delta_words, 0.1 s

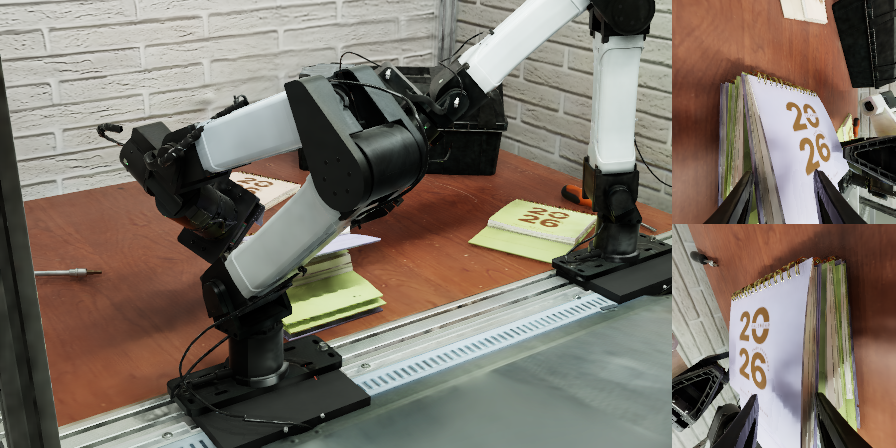R -2 463 1118, -68 68 -27, 66 73 18, 46. L -121 460 1043, 30 60 74, 54 -75 38, 46. Camera 563, 0 39 92, 100 -1 0

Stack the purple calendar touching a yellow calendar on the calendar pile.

R left 23 up 10 near 7 tipaway 3 cw 1 tipleft 8 close 1 L right 11 down 5 near 3 tipaway 5 cw 2 tipright 1 close 1
